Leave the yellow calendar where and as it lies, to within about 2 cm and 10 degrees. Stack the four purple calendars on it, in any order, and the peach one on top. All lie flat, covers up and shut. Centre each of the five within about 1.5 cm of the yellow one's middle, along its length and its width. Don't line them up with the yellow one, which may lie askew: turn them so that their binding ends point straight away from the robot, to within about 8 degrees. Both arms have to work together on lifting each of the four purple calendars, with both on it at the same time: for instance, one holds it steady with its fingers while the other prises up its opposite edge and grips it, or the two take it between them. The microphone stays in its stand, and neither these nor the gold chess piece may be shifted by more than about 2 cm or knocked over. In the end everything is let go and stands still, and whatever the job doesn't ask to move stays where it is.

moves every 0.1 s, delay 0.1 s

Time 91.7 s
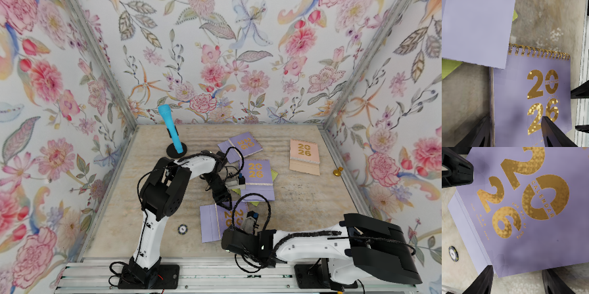C550 R510689298464584541578551464052 L509689327547577457512446417054

R491489514508504502500 L486496459487501506500
R487488511508504502500 L482493457487501506500
R485488509508504503500 L480493454486501507500
R484488507506504503500 L478493452484501508500
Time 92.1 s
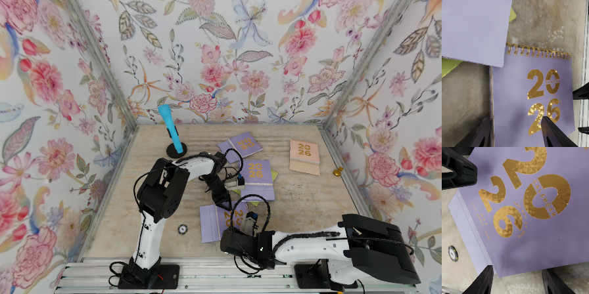C550 R509689297465583543579551465052 L509689327548577459510448415054

R487488509506505503500 L480493454484501508500
R489488511506505503500 L481493456484500508500
R492489514506505503500 L483493459484500508500
R493488516507505503500 L485493461484500507500
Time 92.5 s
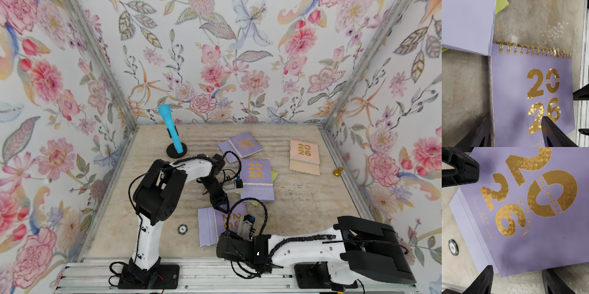C550 R507689295464583542579551465052 L507689324548578459510448415054

R494489517507505503500 L486493462484500507500
R494489517507505503500 L486493462484500507500
R494489517507505503500 L486493462484500507500
R494489517507505503500 L486493462484500507500
R494489517507505503500 L486493462484500507500
R494488517507505503500 L486493462484500507500
R493486517507505503500 L488490462484499506500
R491483518508505504500 L491487462484498505500
R488478516508504506500 L492483461484496504500
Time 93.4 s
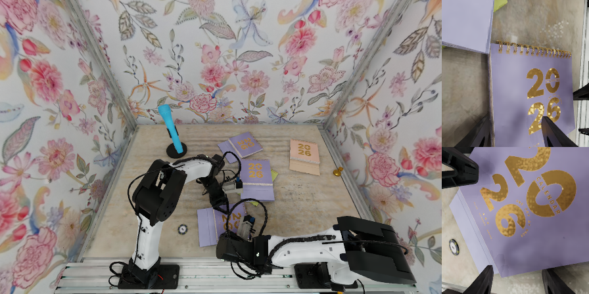C550 R507689294464583543578552465052 L506689324548578459510448415054

R486472515508504507500 L493480461484495503500
R484470512507502508500 L491479460484493503500
R482468511505502509500 L489479461484491503500
R481467517506502509500 L487479464485489503500
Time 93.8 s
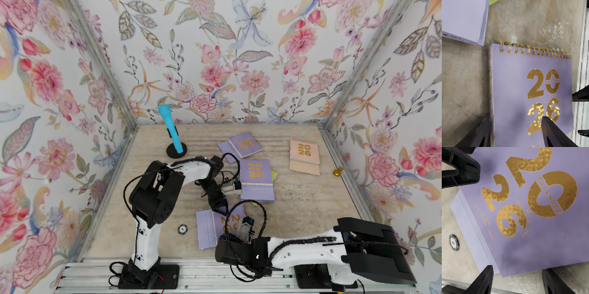C550 R506688292464584541579551466052 L505689321548578459514447416054

R480466523507502509500 L486479468485487502500
R479469529507503509500 L485481474485486502500
R479472533507503509500 L485484478486486501500
R479472539508505509500 L486485482486486501500
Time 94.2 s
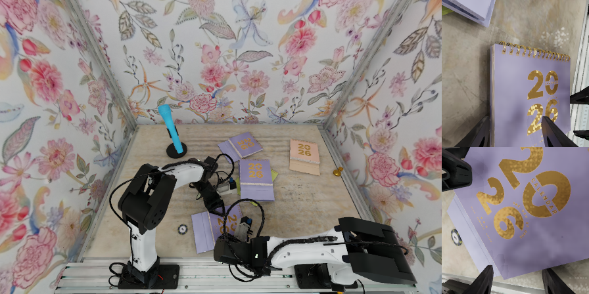C550 R504687292462584539579551466052 L501687321551578464524447419054

R477473541508506509500 L487486484487486500500
R476472544508507510500 L488485487487486499500
R475471546508508510500 L488485488487486498500
R475470549509508511500 L489485490487486498500
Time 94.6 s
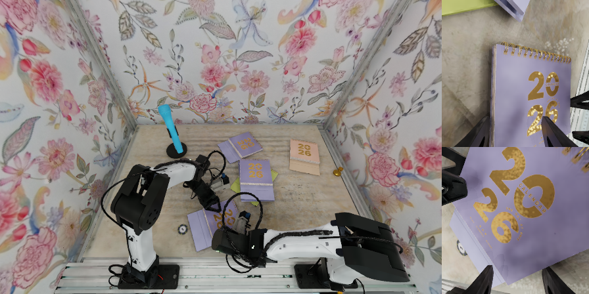C550 R502687298463584539577551462052 L496687325555578471536446424054

R473469551509509512500 L489485492488485497500
R472468552509509512500 L490485493489485496500
R470467553508509513500 L490484493489485496500
R469465552508508514500 L492485494489485496500
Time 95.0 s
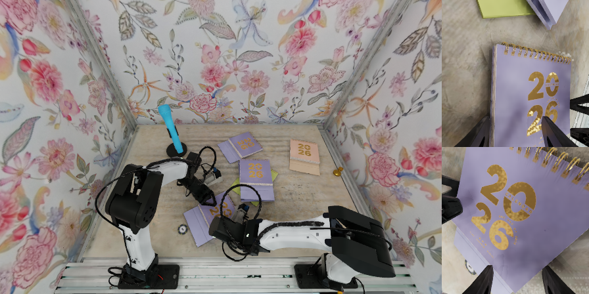C550 R501687306466584542574551456052 L490687331559578480547446430054

R468465551509507514500 L493486493489485496500
R468464549509506515500 L494487491490485496500
R466463547509505515500 L494487490490486496500
R465462545509504516500 L496486488490487495500
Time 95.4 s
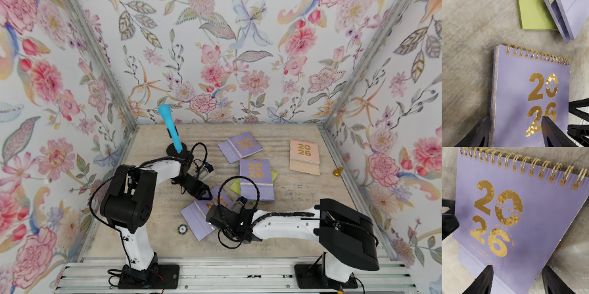C550 R499687315470585543571551451052 L485687337561578489557447438054

R464461543509503516500 L497486488491488495500
R464461539509501516500 L499487485491489494500
R463461536509500517500 L500487483491490494500
R463460534509499517500 L502487481491491494500
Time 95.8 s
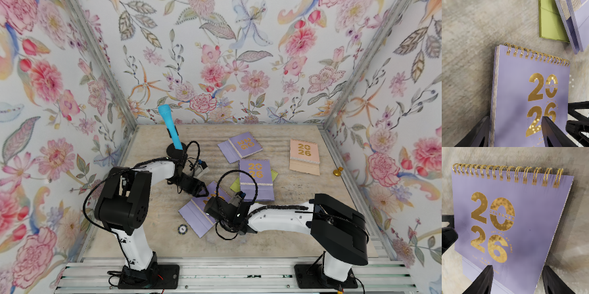C550 R498687321471585544570550449052 L481687341562578497565447446054

R462460532510499517500 L503487481492493494500
R462459530510499518500 L506487479492495494500
R463459528510499518500 L507488478492497494500
R464459526510499518500 L509488478492498493500
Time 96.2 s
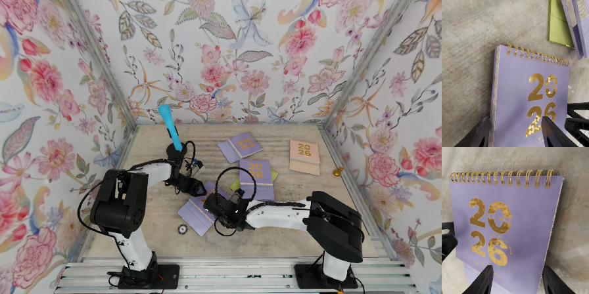C550 R497687323471585544570550449052 L479687342562578502569447451054

R463459526510499518500 L510488478492499493500
R463459526510499518500 L510487478492500493500
R463459526510499518500 L510487478493500493500
R464459525509500518500 L511487478493500493500
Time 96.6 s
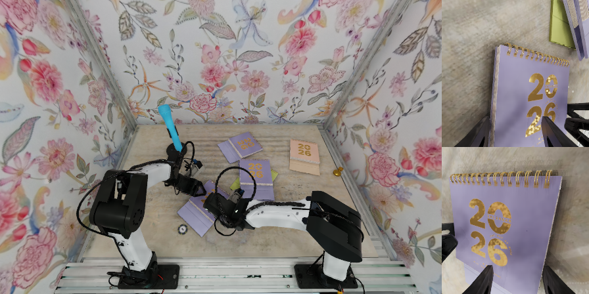C550 R497687323471585544570550449052 L479687342562578503570447452054

R464459525509500518500 L511487478493500493500
R464458525509500519500 L511487478492500493500
R464459525509500519500 L511487478492501494500
R464459525510500519500 L511487477492501494500
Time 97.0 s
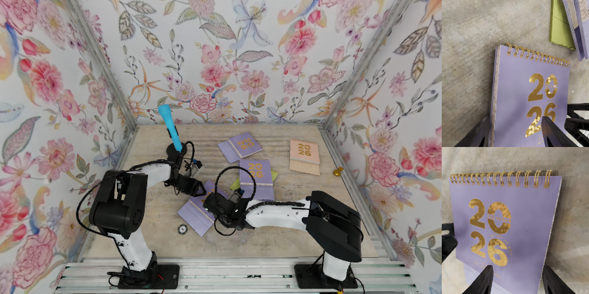C550 R497687323472585544570550449052 L479687342562578503570447452054

R468456525511502518500 L511488480493502494500
R472452525512504518500 L510489484494503494500
R479455520511505515500 L508491485494504495500
R485458515510506513500 L505493486494504496500
R491463512508507510500 L503496489495505497500
R498468509506508507500 L500499491496505498500
R503475506505508504500 L498499495497504499500
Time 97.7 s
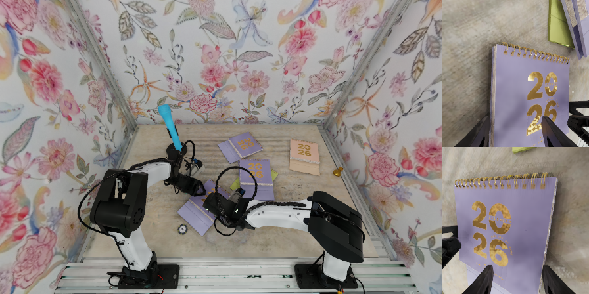C550 R498686324473584547568551448052 L478687342562579501568447450054

R507481504503508502500 L497498499499504499500
R509492501501506499500 L497498503502503500500
R512502498499505496500 L496500505503502500500
R507506499499503497500 L496502503503501500500
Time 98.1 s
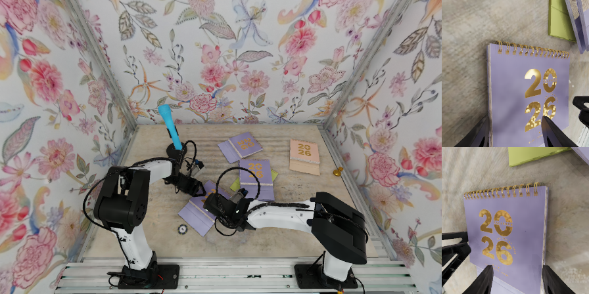C550 R500684325476583550565552444052 L478688341562579497566446447054

R503509500500502499500 L496504502
R501511500 L496505500
R501512500 L496506497500499500500
R499508501 L496506497
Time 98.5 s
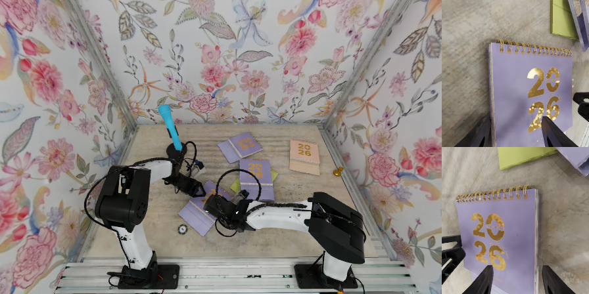C550 R501687324479584550564551443052 L478689341562579497565447446054

R499505501 L496506497
R497501502499499501500 L496503498500499501500
R497498502 L497500500501498501500
R497498502 L497500500
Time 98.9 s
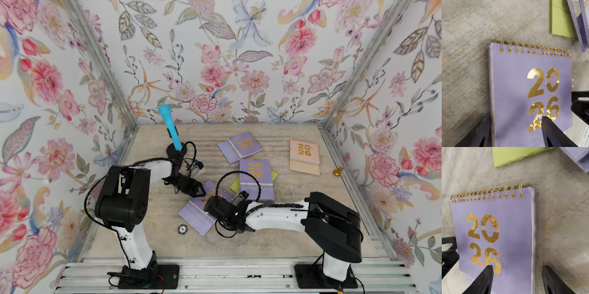C550 R501688324478584550564551443052 L478689341562578497565446446054

R497498502 L497500500
R497498502 L497500500
R497498502 L497500500
R497498502 L497500500
R497498501 L497500500
R497498500 L497500500
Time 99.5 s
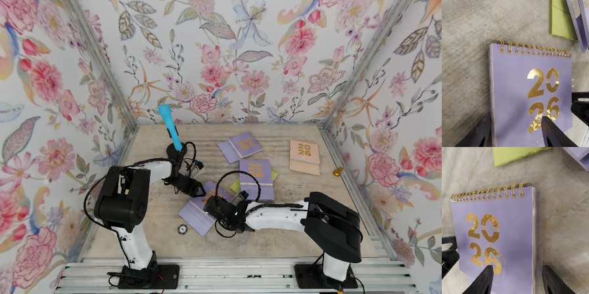C550 R501688324478584550564551443052 L478689342562578498565446446054

L497500499
L497500499
L497500500
L497500500
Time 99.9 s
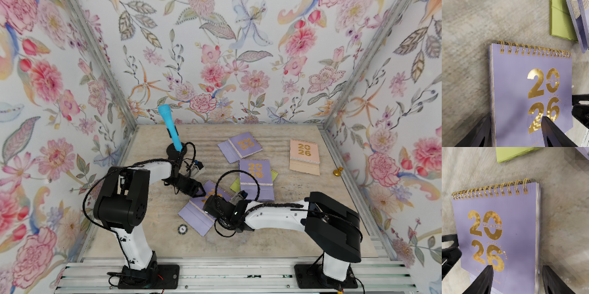C550 R500688324477584549564551443052 L478689342563578499565447446054

L497500500
L498500500
hold
hold
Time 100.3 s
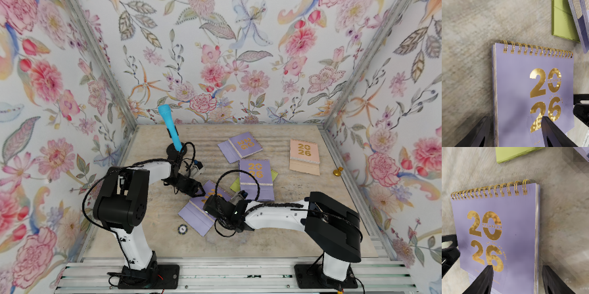C550 R500688324478584549565551443052 L477689342562579499566448446054

hold
hold
R502502501500499500500 L502501498500498500500
R505504502499498499500 L503502497500496500500
R501502504500498501500 L508502491498497499500
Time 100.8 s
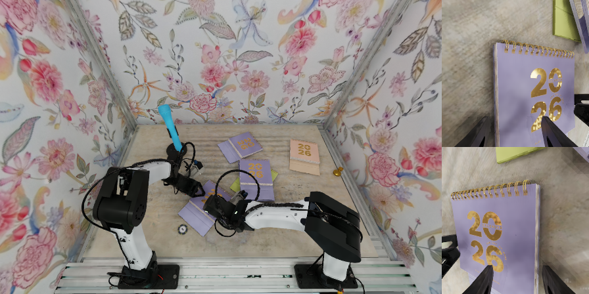C550 R500688325478584549565550443052 L477689342561579500567448447054

R495500505501499504500 L513501486496499497500
R488495506503499507500 L515501483493501496500
R483491508504499509500 L518500478491503494500
R482487506504500510500 L519499473490503493500
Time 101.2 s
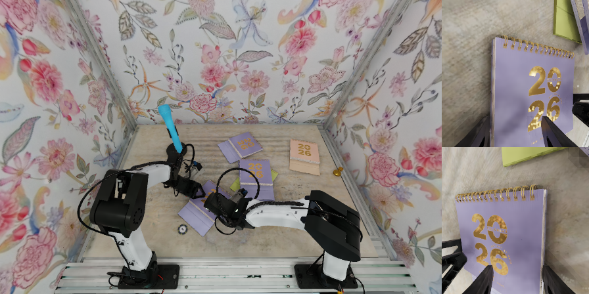C550 R500688326476584549565552444052 L477689341561579502569448449054

R478481505505500513500 L522497465488504492500
R479480501505500513500 L524496461488504492500
R481478497506501514500 L525495457487505492500
R482478496505501514500 L525495455486505492500
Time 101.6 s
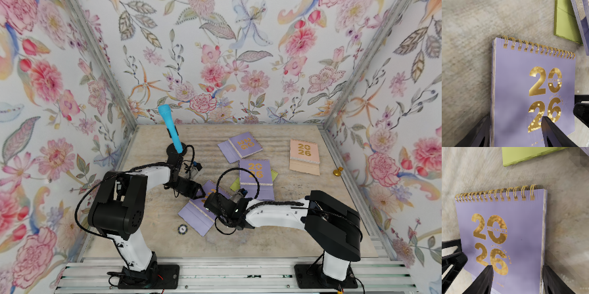C550 R500688326476584549565551444052 L478689340560580505570450449054

R482478496505501514500 L525495456485505491500
R481478500505502514500 L524495462486505490500
R480477503505502514500 L524495465486505489500
R480478504505502514500 L524495467486506489500
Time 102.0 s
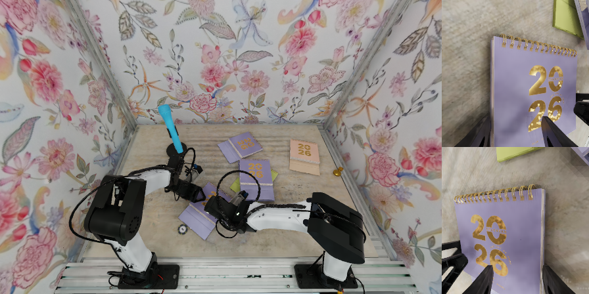C550 R501688323476584549566551445052 L478689337559581504571451450054

R480478505505502514500 L524495467486506489500
R480478505505502514500 L524494467486506489500
R480478505505502514500 L524495467486506489500
R480478505505502514500 L524495467486506489500
R479478504505502514500 L524495467486506489500
R479476506506502515500 L524493468487506489500
R479474507507502515500 L525492469488506488500
R478471509507502516500 L526491470488506488500
R477469510508502516500 L526489472489506487500
R476466512508502517500 L527486473489506487500
R476463513508502517500 L528483475490507487500
R477457515508502517500 L530478477490507487500
R477452516507501517500 L532472479490507487500
R478445518508500518500 L534464483491507487500
R478438521508500519500 L534458488492506486500
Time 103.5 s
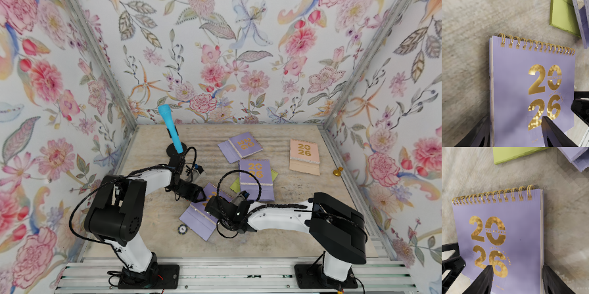C550 R502687323477585548566549444052 L479688336559581502571450451054

R478432522509500519500 L535454490493506486500
R478430522509500519500 L535453489493506486500
R479432520509499518500 L535456487493506487500
R479435519509499518500 L534458485492506487500
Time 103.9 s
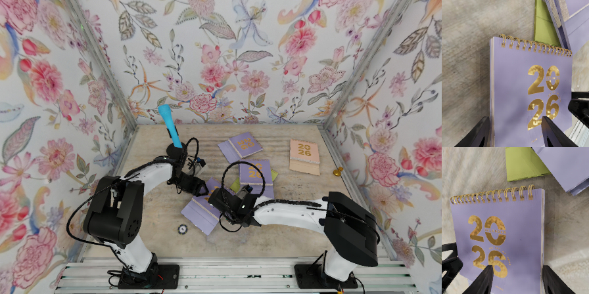C550 R505679326477585548566550443052 L482679340559581502571450450054

R478440518509499518500 L532463483492506487500
R476445517509499518500 L531467482492506487500
R474451515509499518500 L529473481493506487500
R473454515509499518500 L528477480493506487500
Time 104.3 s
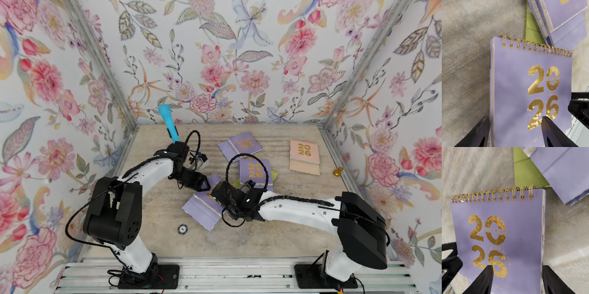C550 R506674327477585547566550443052 L484674341559581502571449451054

R472456515510500518500 L527479480494507487500
R472456515510500518500 L527479481494507487500
R472456515510501518500 L528478482494507487500
R472456516510501519500 L528478482495507487500
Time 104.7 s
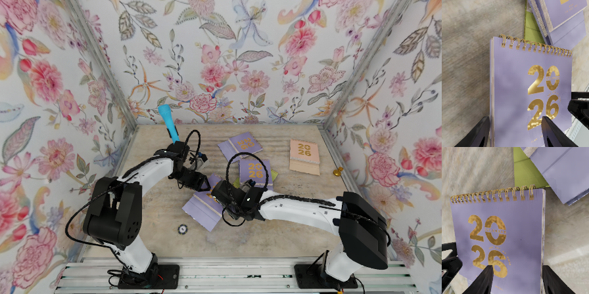C550 R506673327477586546567549444052 L484674341559581501571449452054

R472456516511501519500 L528479482495507487500
R472457516511501519500 L528479483495507487500
R472457516511501519500 L528479482495507487500
R475458517511497519500 L532476488496504486500
R479458519511493518500 L537473494498502486500
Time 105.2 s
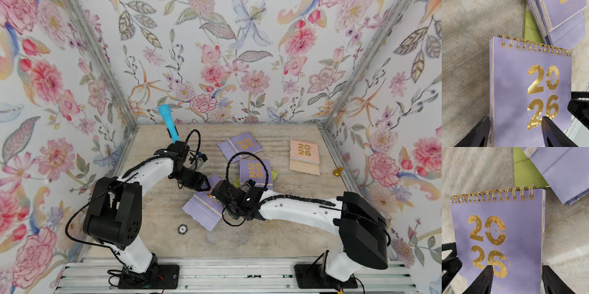C550 R507673327477586546567548444052 L484673340559581501571449452054

R485453522512489518500 L543467498499499485500
R488448524513485519500 L547461501500497485500
R490446526513482519500 L551456505501495484500
R492445527513479518500 L553454508502494484500
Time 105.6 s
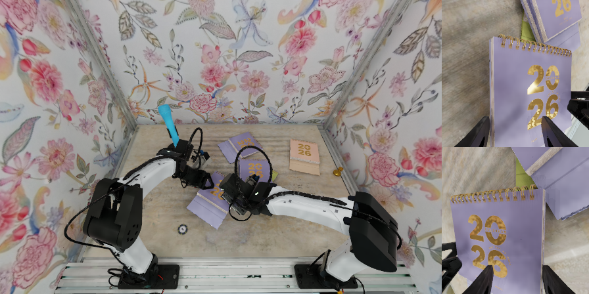C550 R512671330474586544571548449052 L488671342560580505574448457054

R495449528513477517500 L558462511501494485500
R498454526513476516500 L562469513500494486500
R502461526512475515500 L566473514500494486500
R503467524511473514500 L569477515500494486500
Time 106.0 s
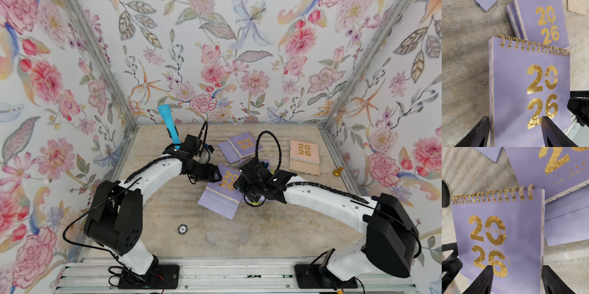C550 R522665339467585541576550459052 L496665347559579515578448466054

R502472527510472514500 L571479517501493486500
R501474528509471514500 L572478518502493486500
R501476527508471514500 L573476520503493485500
R500477526508471513500 L573475522504493485500
